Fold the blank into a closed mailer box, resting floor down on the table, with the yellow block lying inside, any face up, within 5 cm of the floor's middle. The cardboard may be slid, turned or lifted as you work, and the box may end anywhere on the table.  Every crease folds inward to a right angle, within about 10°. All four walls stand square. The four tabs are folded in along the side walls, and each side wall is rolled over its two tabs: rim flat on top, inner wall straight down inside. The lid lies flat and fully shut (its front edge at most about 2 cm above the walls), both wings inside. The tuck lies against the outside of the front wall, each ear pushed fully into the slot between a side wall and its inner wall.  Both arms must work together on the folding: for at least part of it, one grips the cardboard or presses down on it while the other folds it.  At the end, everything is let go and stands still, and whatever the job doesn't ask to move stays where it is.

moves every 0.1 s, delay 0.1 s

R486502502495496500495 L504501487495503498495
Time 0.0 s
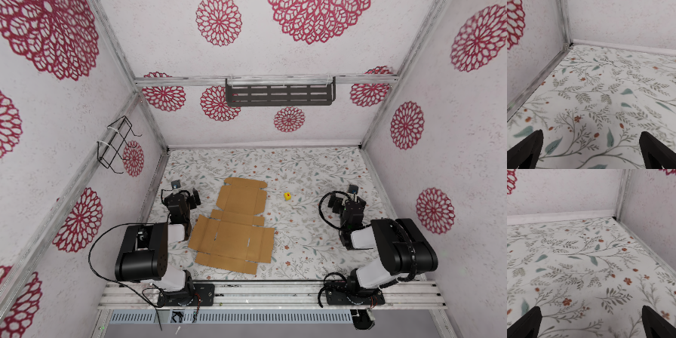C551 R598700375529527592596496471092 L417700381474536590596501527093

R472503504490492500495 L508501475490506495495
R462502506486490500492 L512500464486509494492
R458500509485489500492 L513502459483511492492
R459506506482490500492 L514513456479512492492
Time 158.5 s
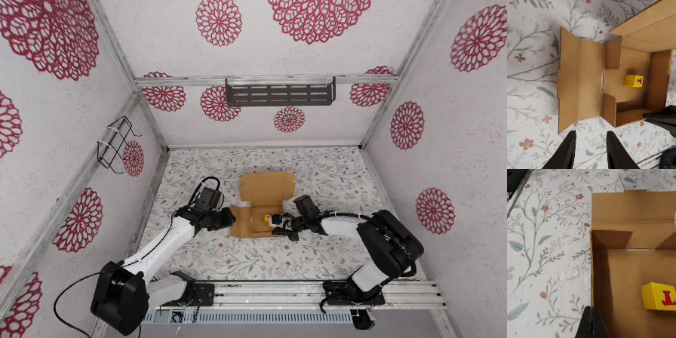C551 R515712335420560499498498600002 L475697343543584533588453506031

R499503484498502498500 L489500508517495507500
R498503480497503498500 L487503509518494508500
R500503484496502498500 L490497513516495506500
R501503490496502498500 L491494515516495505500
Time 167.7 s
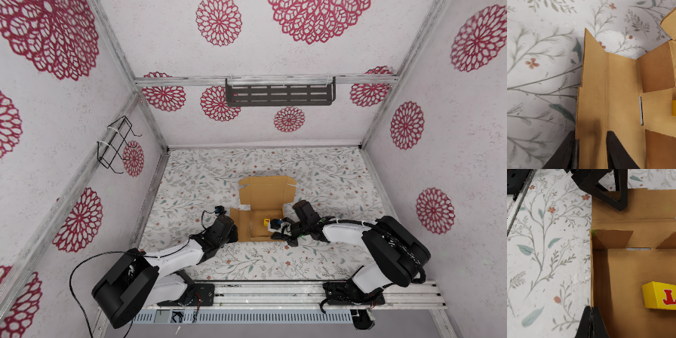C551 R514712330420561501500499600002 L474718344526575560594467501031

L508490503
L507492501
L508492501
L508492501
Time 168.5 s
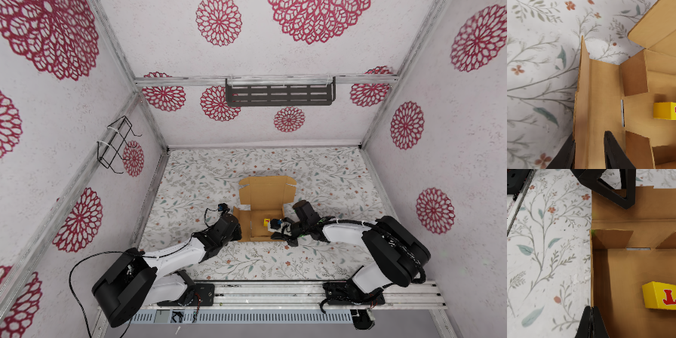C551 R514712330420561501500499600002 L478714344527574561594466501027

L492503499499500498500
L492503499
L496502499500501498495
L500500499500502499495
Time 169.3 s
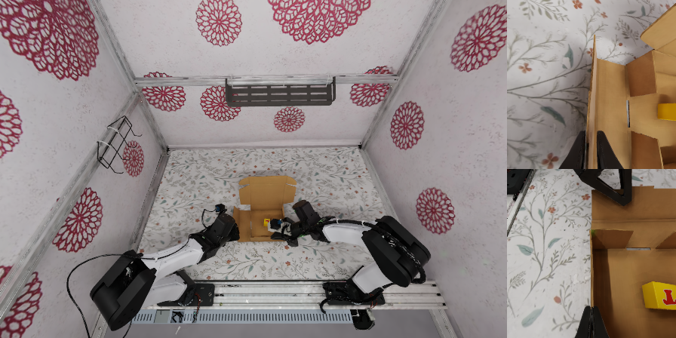C551 R514712330420561501500499600002 L476715344528574561593464502013

L500500499500501500495
L499500499500501500495
L499500499500501500495
hold
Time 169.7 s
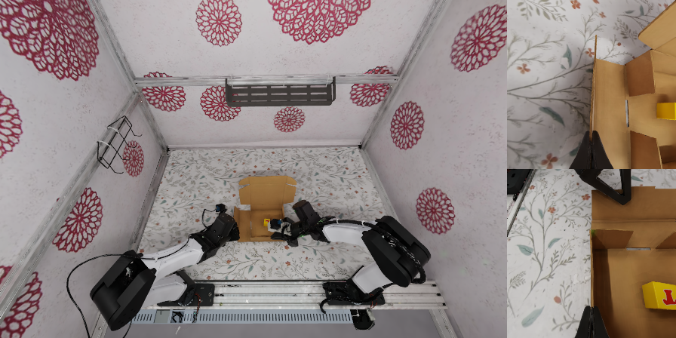C551 R514712330420561501500499600002 L476715344528574561593464501003

L498501499
L498501500
L498501500
L498501500499499500506
L498501500
L498501500
L498501500
L498501500
L498501500
L498501500
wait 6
L500494500500499503500
L502488500499499506500
L506481500499499509500
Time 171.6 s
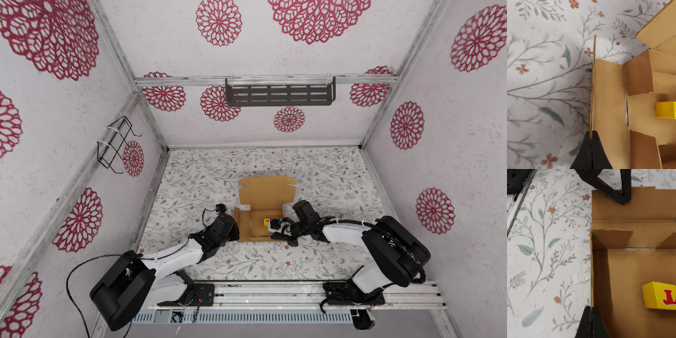C551 R514712330420560501500499600002 L477714344528574561593464500002

L508478500500499511500
L512477500501499511500
L514478501501499512500
L516481502501498514500
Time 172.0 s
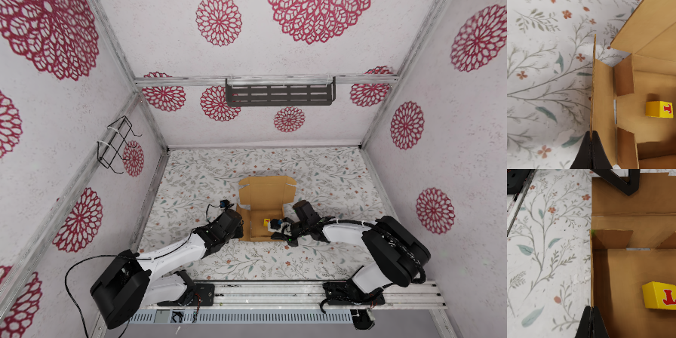C551 R514712330420560501500499600002 L480708344522577560596472500002

L517482502501498514500
L511488502501498511500
L511490501501498509500
L511492501502499509500
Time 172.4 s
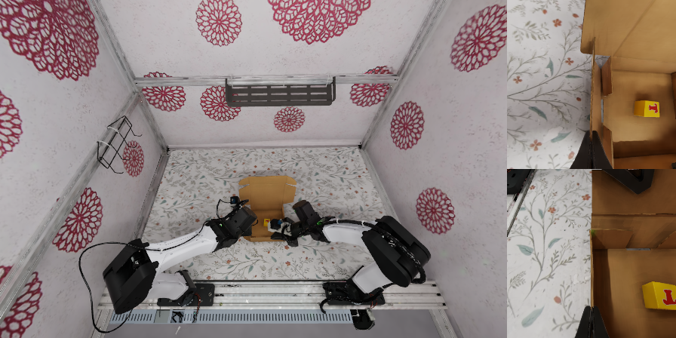C551 R514712330420560501500499600002 L485704344513579559599484500002

L513491501502499508500
L511492502502498506500
L510493502502499505500
L511493501502499505500
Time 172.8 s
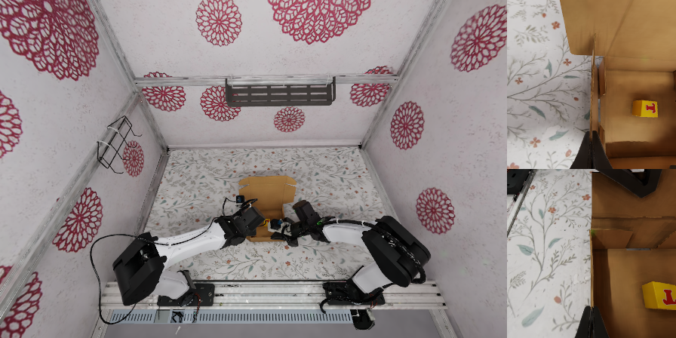C551 R514712330420560501500499600002 L488703344507580559600491500002

L512493502502499504500
L513493502502499504500
L513494502502499504500
L511494502503499502500
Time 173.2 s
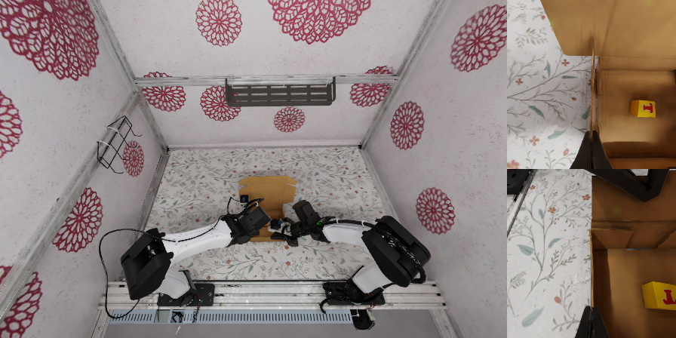C551 R514712330420560501500499600002 L490702344503581559600497500002

L508494502503499501500
L506495502
L506495502
L506495502
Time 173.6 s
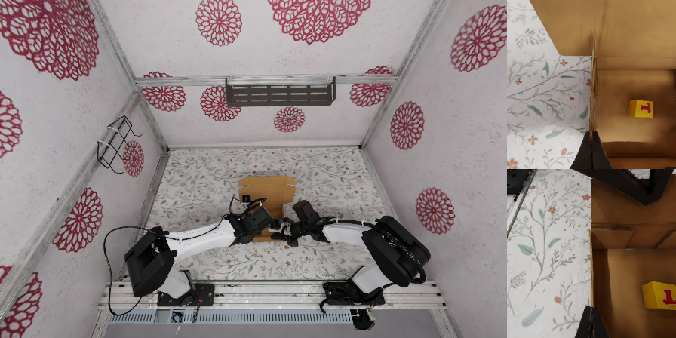C551 R514712330420560501500499600002 L491702344502581559600498500002

L506495502
L506495502
L505495503
L503495503
L502495503
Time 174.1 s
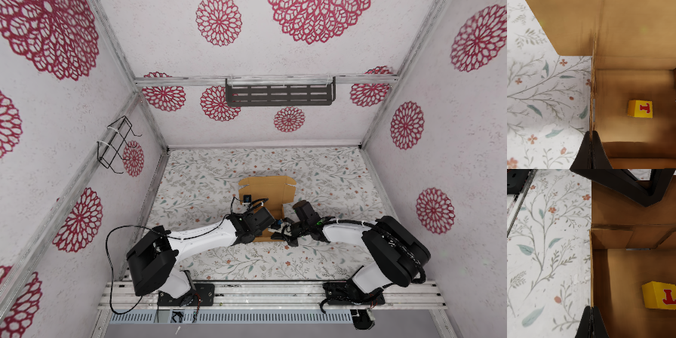C551 R514712330420560500500499600002 L492702344501581559600499501002

L502495503
L502495503
L502495503
L502495504
L502495504
L502495504
L503495503
L503495503
L502495503502500499518
L502496504502500499518
L505496502501501494515
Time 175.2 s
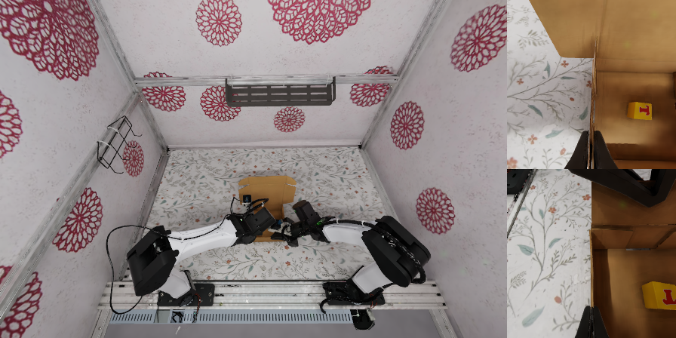C551 R514712330420560500500499600002 L492701345500579561600498503014

L506500498499503491505
L511501496498505484500
L514502494497505479500
L518506493497506475500
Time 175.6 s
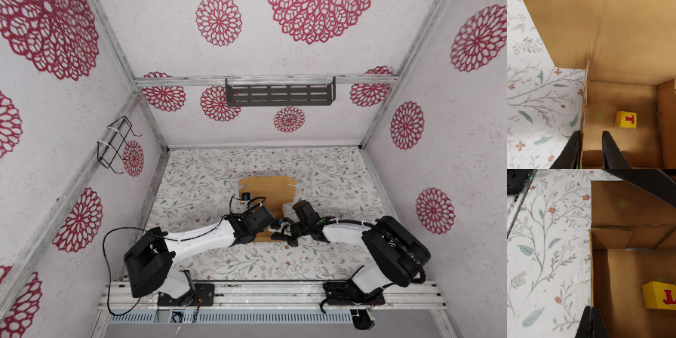C551 R514712330420560500500500600002 L494699347507576564599487505024

L522509493497507473500
L523513493497507474500
L524514494497508475500
L524512494498508479500
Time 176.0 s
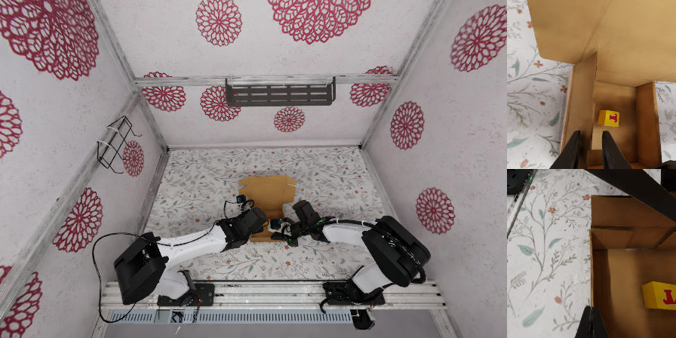C551 R514712330420560500500500600002 L498701346523573565593465506024

L521512494498508482500
L518511494499508488500
L515514494498508492500
L501513495498508498525
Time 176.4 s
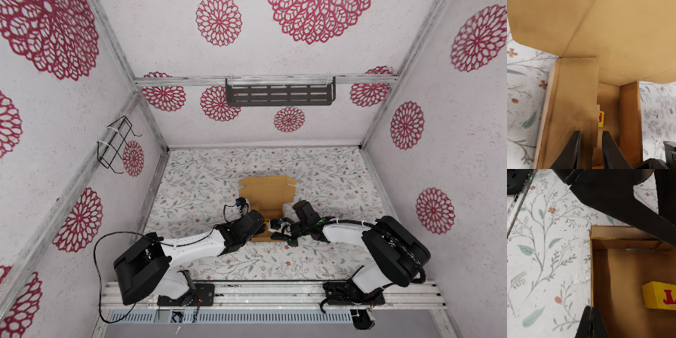C551 R514712330420560500500500600002 L502702347535567565586450506024

L488512494497508503525
L480510493497508507527
L479506491497509510514
L480507488497510512507
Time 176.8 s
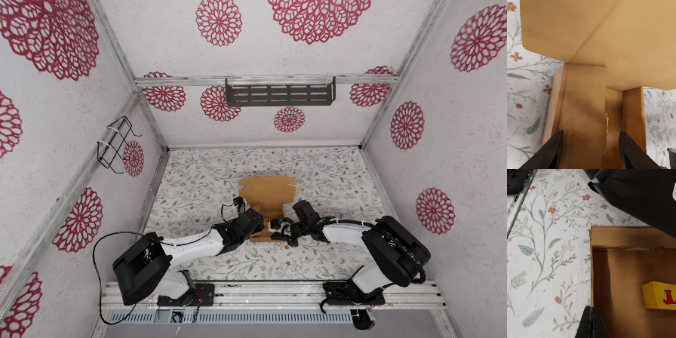C551 R514712330420560500500500600002 L499703349534567566586449507058

L478511487496510514500
L484518488495509512500
L489522488496509509500
L494524489496508507500
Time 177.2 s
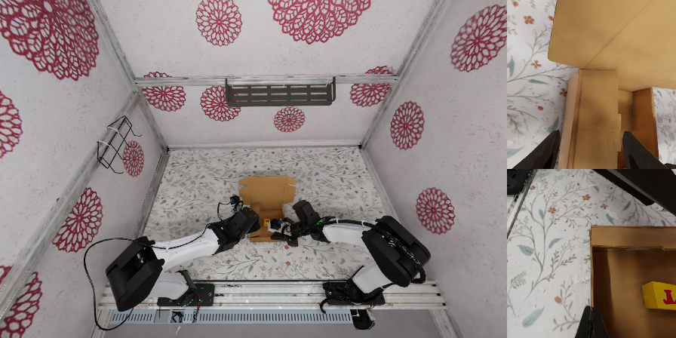C551 R514712330420560500500500600002 L495702348530569565590456506062

L495523489496508506500
L497521491497508505500
L498521492497508504500
L499522492497508504500
